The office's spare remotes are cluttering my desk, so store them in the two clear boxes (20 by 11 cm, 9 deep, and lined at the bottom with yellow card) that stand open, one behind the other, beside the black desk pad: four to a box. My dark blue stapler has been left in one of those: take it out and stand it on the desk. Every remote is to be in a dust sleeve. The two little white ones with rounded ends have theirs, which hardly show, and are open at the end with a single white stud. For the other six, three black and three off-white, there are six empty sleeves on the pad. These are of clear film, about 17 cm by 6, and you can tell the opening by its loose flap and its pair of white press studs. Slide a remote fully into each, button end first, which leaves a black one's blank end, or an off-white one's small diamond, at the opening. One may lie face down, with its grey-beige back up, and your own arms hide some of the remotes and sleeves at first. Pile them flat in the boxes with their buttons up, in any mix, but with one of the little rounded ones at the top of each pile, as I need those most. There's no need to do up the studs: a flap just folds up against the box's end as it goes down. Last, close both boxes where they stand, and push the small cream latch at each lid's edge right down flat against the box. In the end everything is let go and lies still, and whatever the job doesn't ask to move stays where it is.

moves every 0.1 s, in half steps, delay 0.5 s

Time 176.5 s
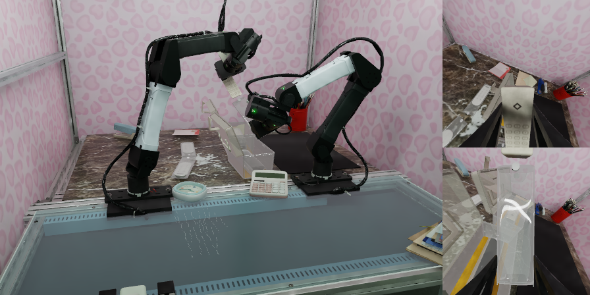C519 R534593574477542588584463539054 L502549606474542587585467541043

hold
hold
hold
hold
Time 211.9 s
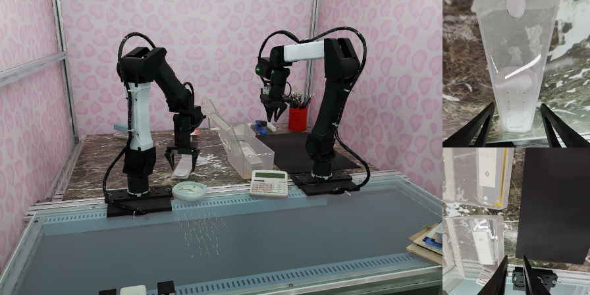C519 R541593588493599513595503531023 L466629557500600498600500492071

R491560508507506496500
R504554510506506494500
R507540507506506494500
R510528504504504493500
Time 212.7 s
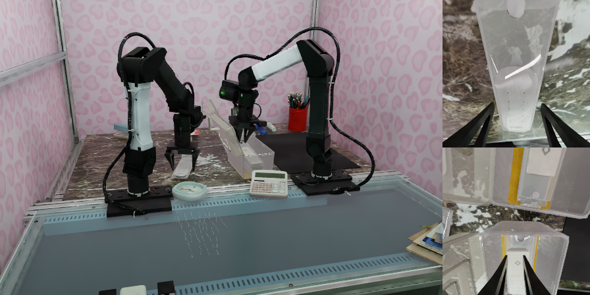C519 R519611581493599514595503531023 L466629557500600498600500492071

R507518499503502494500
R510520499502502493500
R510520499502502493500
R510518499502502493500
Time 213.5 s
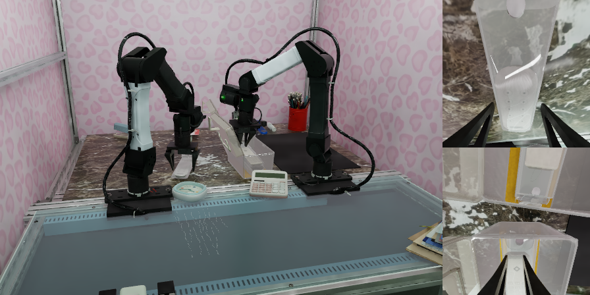C519 R519613581493599515595502530023 L466629557500600498600500492071

R533452491496500484500
R533420494497498486500
R549396517500492494500
R569386534503488500500
R615404542501488499540
R641422540500486497540
R659440522500484497538
R665452505500482497518
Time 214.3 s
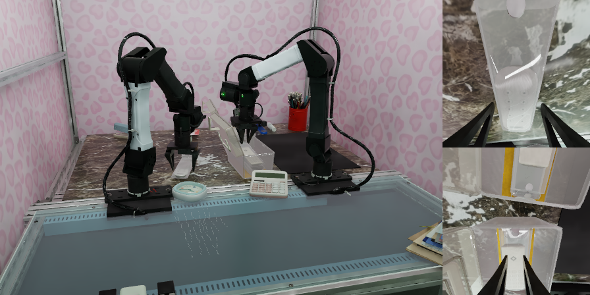C519 R521605580496599514595500531023 L466629557500600498600500492071

R666468477500480494509
R664476460503478494500
R624488456503484494500
R587492461502492496500
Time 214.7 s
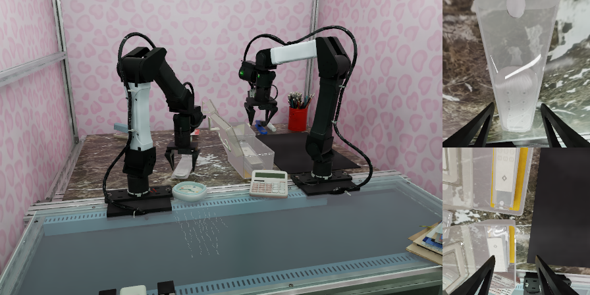C519 R541591590492598517596503529071 L466629557500600498600500492071

R546498473499494496500
R529504481497496497500
R516504485
R509504489
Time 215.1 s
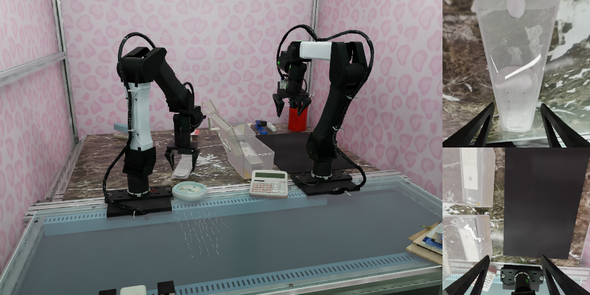C519 R569585588493597522596501527080 L466629557500600498600500492071

R503502492
R502502493
R502502493
R502502493
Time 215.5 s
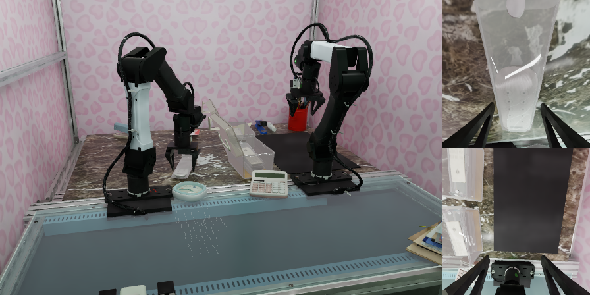C519 R575584586494597524596500528080 L466629557500600498600500492071

R502502493
R502502496
hold
hold
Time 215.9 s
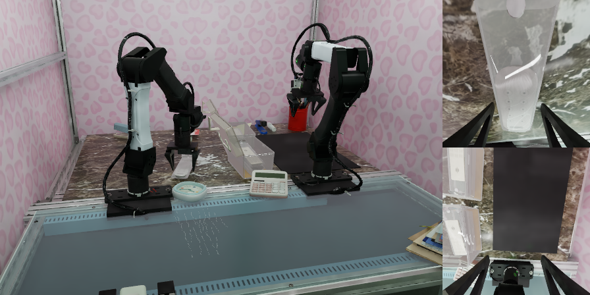C519 R575584585493597524596499529080 L466629557500600498600500492071

hold
hold
L499500499500500500460
L499500499500500500460
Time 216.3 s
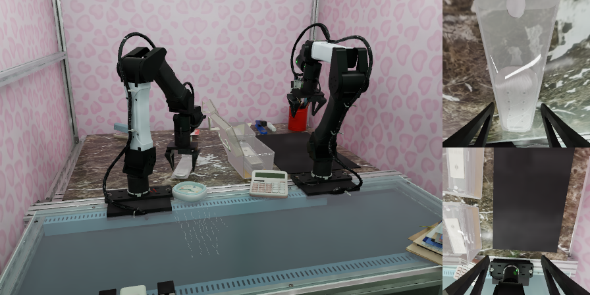C519 R576585585494597522596500530080 L466629557500600498600500492071

L500500500500500500460
L500500500500500500460
L500500500500500500460
L493484487494500503490
L486468474489500505490
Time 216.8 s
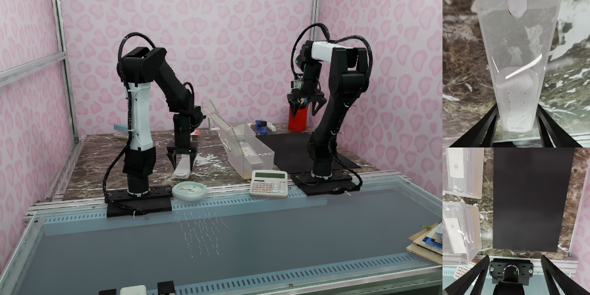C519 R576585585494597522596500530080 L466629557500600498600500492054

L486424471489498505490
L489386471494498503490
L496356473500494500490
L498348466499492499490
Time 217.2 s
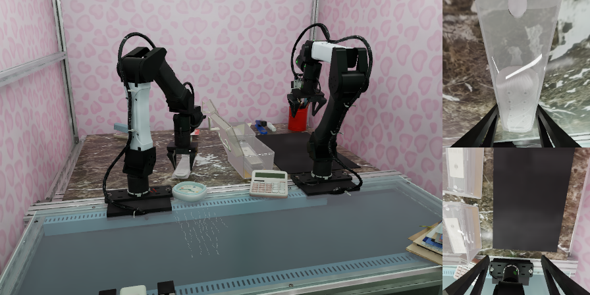C519 R576585584494597522596500529080 L466629557499600497600500492054

L502352459494488500490
L505358456492484500490
L521362461492480497490
L535364470493476493490
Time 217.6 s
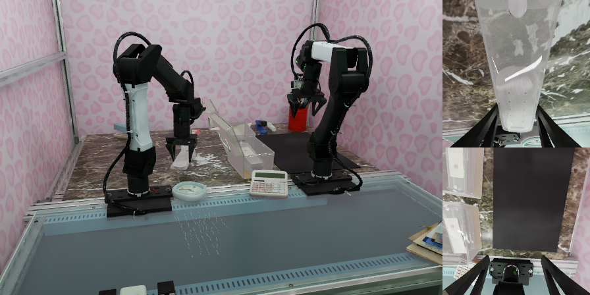C519 R576585584494597522596500529080 L466614556499600497600500492054

L564380494499474487490
L586402517502474482490
L607432531500474480490
L618446539500472477490
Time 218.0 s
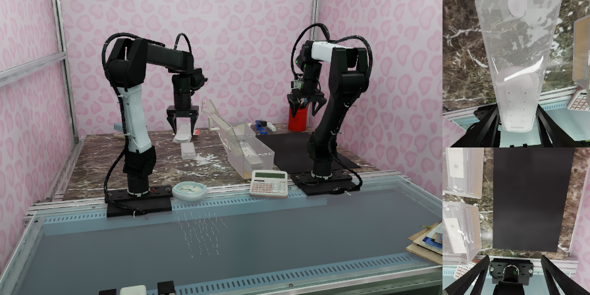C519 R576585584494597522596500529080 L469589554503600500600497497054

L631466535496472479490
L638482531493472479490
L641510520486474483490
L640528513482474487490
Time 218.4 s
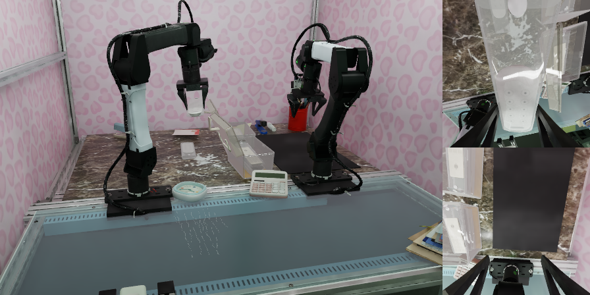C519 R576585584494597522596500529080 L483569558512599507599487506054

L629556498479476495490
L618576490476478501490
L587604478473484512490
L567618477474488519490
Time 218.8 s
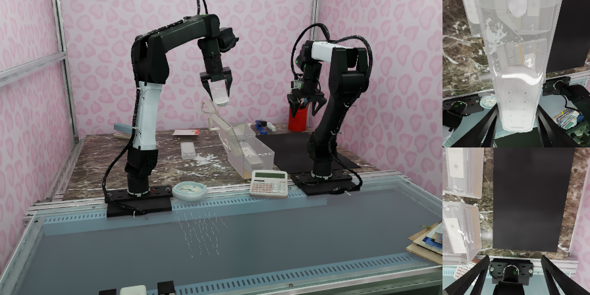C519 R576585584494597522596500529080 L505565564521597508596478515054

L536606480480492519490
L514592483484494518490
L503556489488496511490
L500530494494496506490
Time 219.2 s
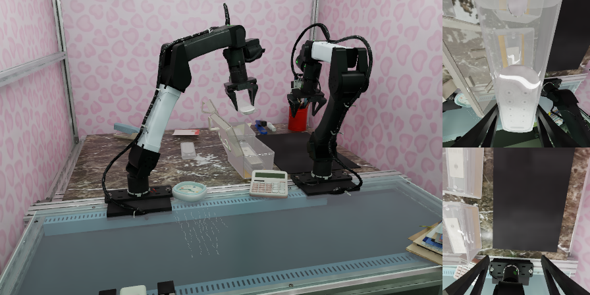C519 R576585584494597522596500529080 L524578562518598497595483525054

L503518497
L500514497
L499514496
L499514496
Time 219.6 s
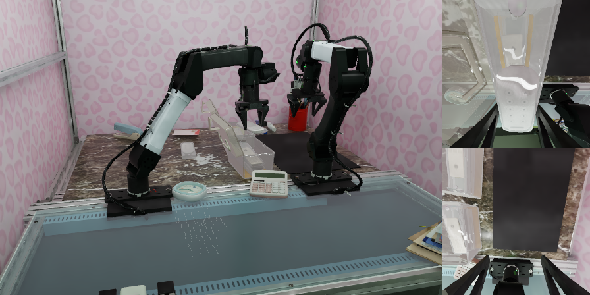C519 R576585584494597522596500529080 L528592559508599488596496528054

L499512496
L500508497
L500506497
hold
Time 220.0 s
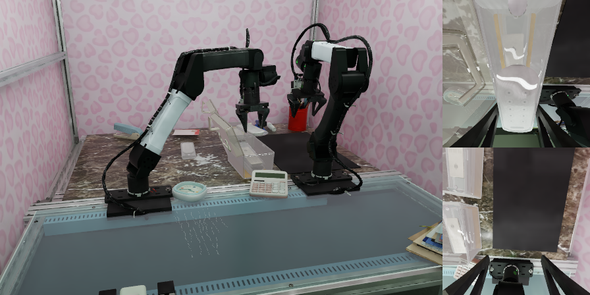C519 R576585584494597522596500529080 L528593559508599488596496529054

hold
hold
L507504502
L513508505501500499490
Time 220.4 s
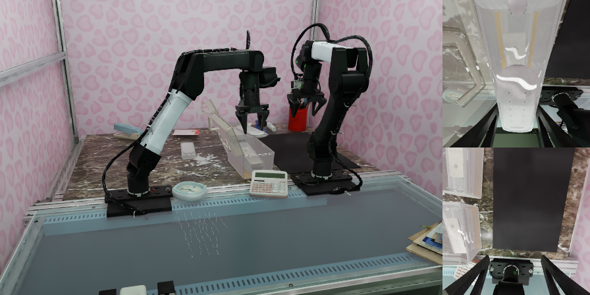C519 R576585584494597522596500529080 L528594559507599487595497530054

L518518507
L521522510504500493490
L514532514504498493490
L507540516503498494490
L500534517504498496490
L497524520504500496490
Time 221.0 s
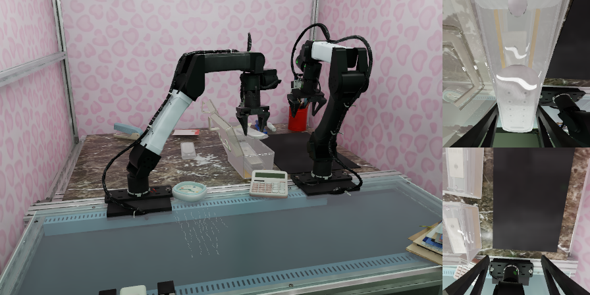C519 R576585585494597522596500529080 L529596559507599487595498530054

L494510525504500496490
L491500531507500496490
L496500540516498496490
L500506544523498498490
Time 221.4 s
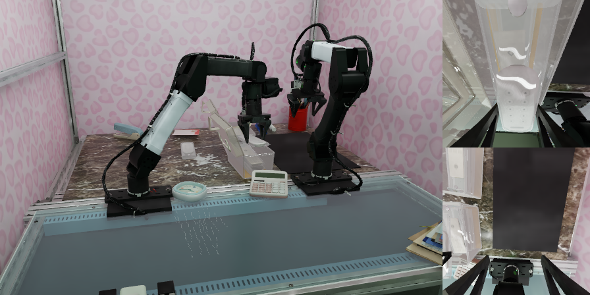C519 R576585585494597522596500529080 L530605559506599486595499530054

L503512535532498502490
L504518533541496505490
L498518516534498506490
L496516501524500505490
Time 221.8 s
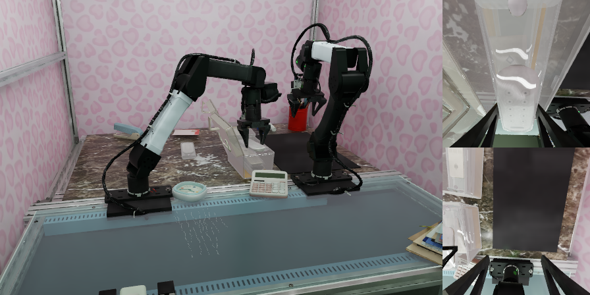C519 R576585585494597522596500529080 L529608561507599487595498531054

L496504504514498500490
L497496506507498499490
L498492507504498499516
L498492504501498499516
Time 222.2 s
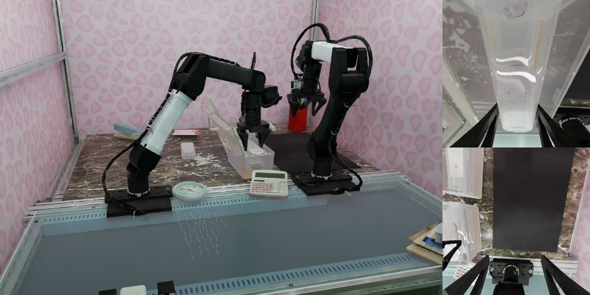C519 R576585585494597522596500529080 L529612563502600500595498530054

L497492503501498499514
L497492503
L497492506
L498490504
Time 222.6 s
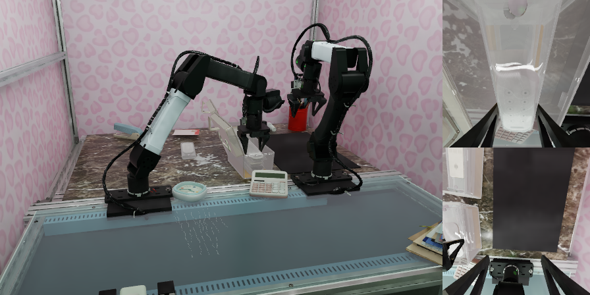C519 R576585585494597522596500529080 L529614563500600506596498529055

L489474497500500503500
L479458490496500507500
L482422493497502506500
L490388498500504500500
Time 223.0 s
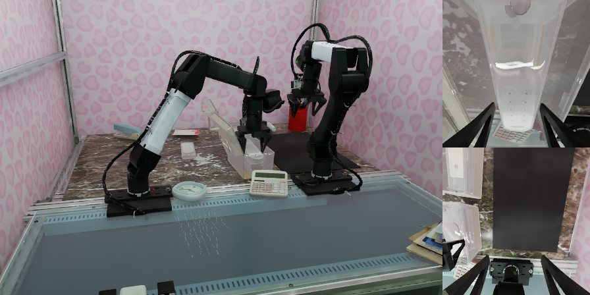C519 R576585585494597522596500529080 L528614562500600505595498530069

L490360504510514487460
L479350504517524481460
L452346491525538476460
L437338489533548471469
L414354477543556470479
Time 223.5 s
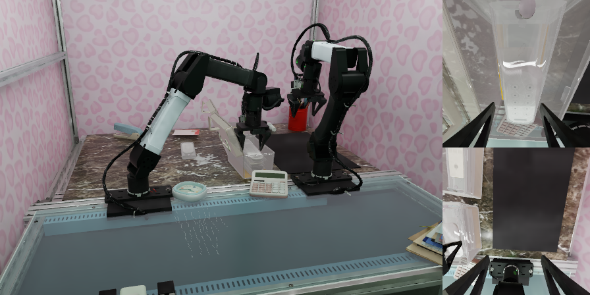C519 R576585585494597522596500529080 L528607562499600504595500530069

L406374471550562471500
L402410467563568473500
L406430468573572475500
L416466473584572478500
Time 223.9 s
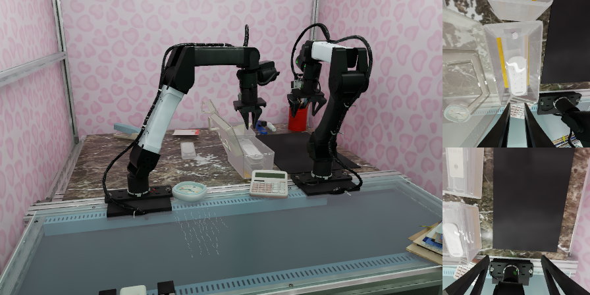C519 R576585585494597522596500529080 L522584560512598513598486516001

L430484482594570477500
L463512499602564480500
L491524517608558480500
L540534539601544481500
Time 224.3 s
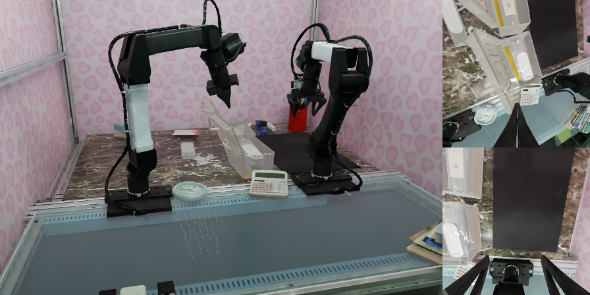C519 R576585585494597522596500529080 L501569550532591528594472482000

L572534555591534479500
L580536551560522487500
L574530537535518494500
L559488530524510491500
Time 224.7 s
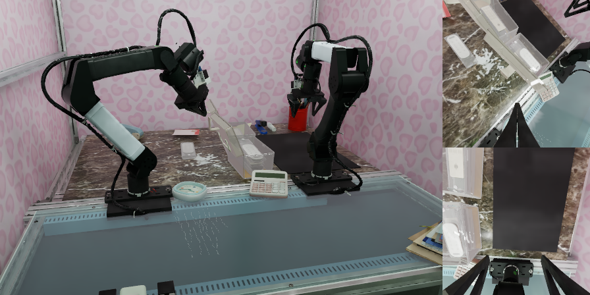C519 R576585585494597522596500529080 L486578542552572546579479442000

L543466525520504486500
L529454522520502483500
L524454519517500483500
L519460517516500488500
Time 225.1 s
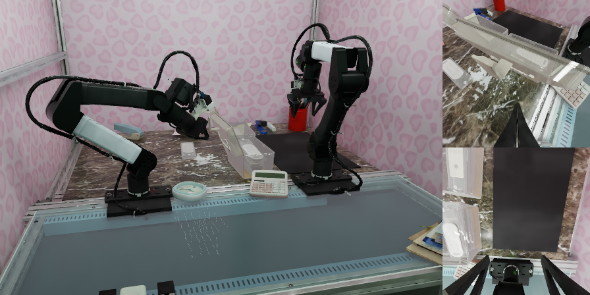C519 R576585585494597522596500529080 L491597545558563552569497428000

L518466516514500489500
L515470513513502490500
L513476510509502492500
L508484506506500494500
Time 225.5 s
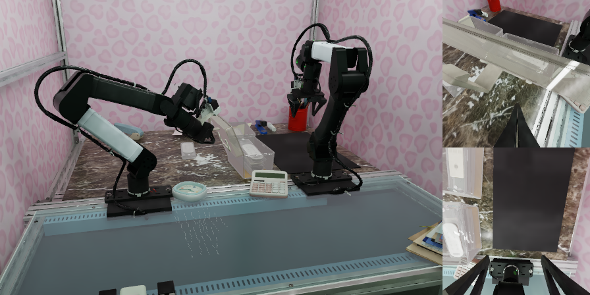C519 R576585585494597522596500529080 L494598546559562552568498426000

L506490503
L503494503
hold
hold
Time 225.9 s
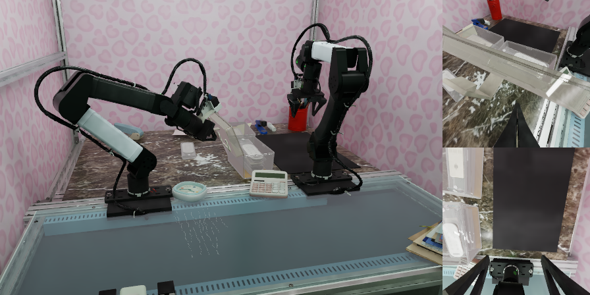C519 R576585585494597522596500529080 L496595548561557555567500426000

hold
hold
L510492504
L518486510500498497500
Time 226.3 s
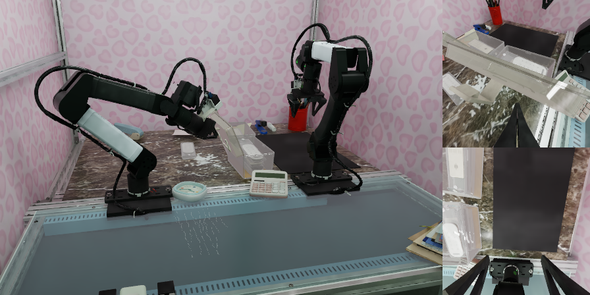C519 R576585585494597522596500529080 L497594549561556556567500426000

L534478512496498501500
L545472512494498506500
L559462515490498507500
L560464517488498511500
L562468518486498511500
L563476517486498514500
L560496522484498515500
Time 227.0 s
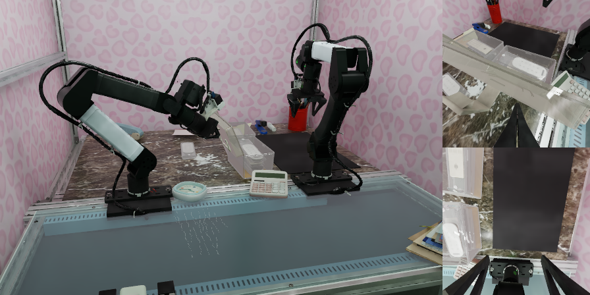C519 R576585585494597522596500529080 L501593550560558555567501426000

L560510528484498515500
L554524539487500512500
L553530546488500511500
L543536548490502507500
